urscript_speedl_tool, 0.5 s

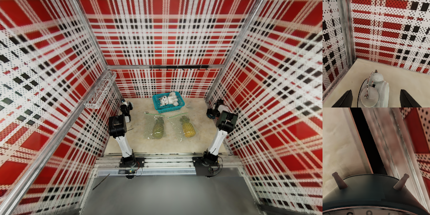R 581 856 610, 12 94 33, 94 1 -35, 88. L -376 736 673, -25 15 96, 96 -9 26, 62. Camera 883, 0 77 64, 100 0 0

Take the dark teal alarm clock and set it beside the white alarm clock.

speedl(in_tool([0.004, -0.006, -0.070, 0.01, 0.00, 0.00]), a=5) # right
rq_move(127) # right
speedl(in_tool([0.000, 0.000, 0.000, 0.00, 0.00, 0.00]), a=5) # left
rq_move(87) # left
